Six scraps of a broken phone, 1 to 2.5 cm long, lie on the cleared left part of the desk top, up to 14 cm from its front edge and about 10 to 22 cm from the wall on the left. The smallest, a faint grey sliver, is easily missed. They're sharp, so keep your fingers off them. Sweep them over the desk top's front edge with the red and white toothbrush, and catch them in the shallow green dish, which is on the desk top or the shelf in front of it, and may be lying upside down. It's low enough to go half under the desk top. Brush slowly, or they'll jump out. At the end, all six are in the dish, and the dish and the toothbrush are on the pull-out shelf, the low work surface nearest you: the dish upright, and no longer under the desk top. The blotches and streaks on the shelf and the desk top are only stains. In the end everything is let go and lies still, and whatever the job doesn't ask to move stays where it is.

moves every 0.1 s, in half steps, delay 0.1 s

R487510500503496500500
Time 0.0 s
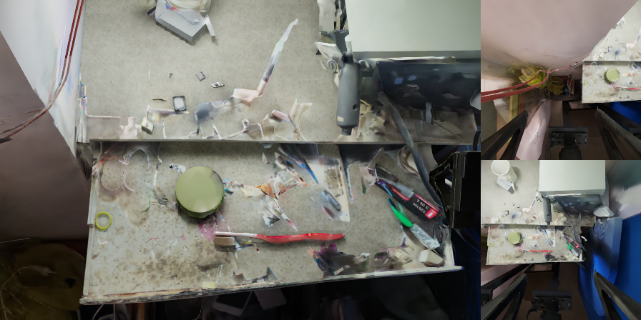C569 R566605287496588548600501506092 L430606281496588548600503504092

R474520501503494500500
R445542500508486501500
R418556500514482501500
R403570494513478502500
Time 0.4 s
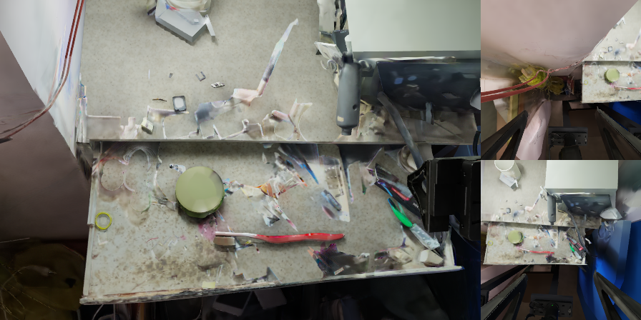C569 R561611288494587550599500513092 L430606281496588548600503504092

R398576492511480504500
R398582495511480504500
R398582495511482504500
R401582495510482505500
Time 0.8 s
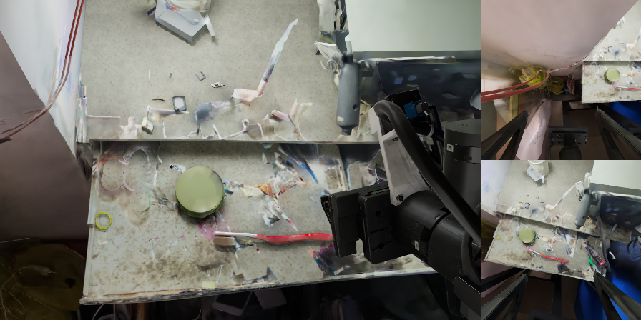C569 R542625288483582555595500530092 L430606281496588548600503504092

R401582495511482506500
R402582497511482506500
R401584495510480505500
R406590502510480505500
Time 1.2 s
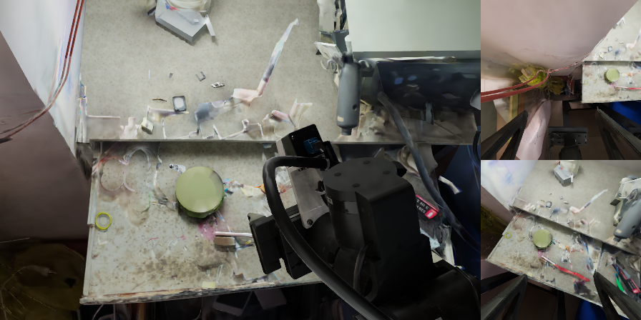C569 R524640288472576558590500544092 L430606281496588548600503504092

R412600508507480505500
R432602519504486502500
R445602529500490500500
R462588530499494498500
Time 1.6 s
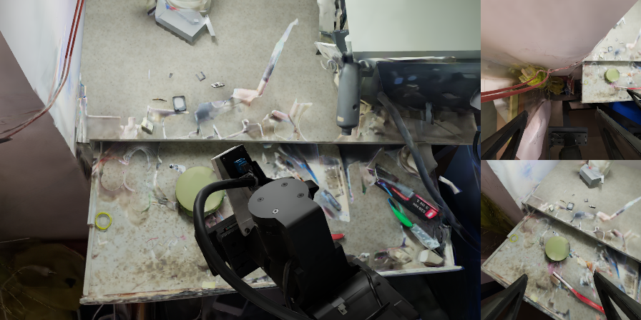C569 R509656292462571559584499554092 L430606281496588548600503504092

R473574526
R480548517
R485532510
R488514505
